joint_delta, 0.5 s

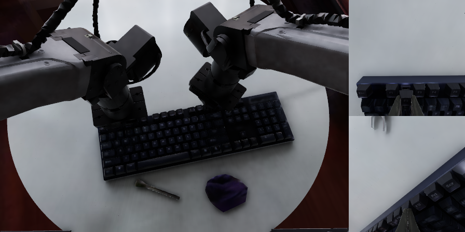R joints 34 114 81 -53 -3 72, 310 -86 42, 3 9 -100, -61 -79 -9, 2. L joints -40 106 71 -53 -3 -52, 267 100 48, 7 1 -100, 21 -98 1, 14. Camera 65 -1 555, 38 -1 -92, -1 -100 1

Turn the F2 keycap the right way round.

R502525480495502502501 L500533498506500500493
